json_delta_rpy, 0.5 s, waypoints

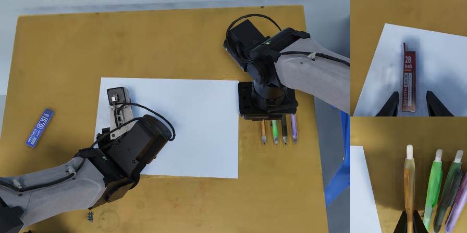R 299 -96 20, -2 -1 -100, 1 -100 1, 9. L 272 171 24, 66 9 -74, 15 -99 1, 40. Camera -6 15 871, 34 7 -94, 1 -100 -7

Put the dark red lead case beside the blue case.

{"right": {"position": {"x": -1.7, "y": -1.4, "z": -8.9}, "rotation": {"roll": 0.2, "pitch": -0.2, "yaw": 0.1}, "grip": 0.00}, "left": {"position": {"x": -0.2, "y": 2.6, "z": -9.0}, "rotation": {"roll": 0.9, "pitch": 1.3, "yaw": -0.5}}}
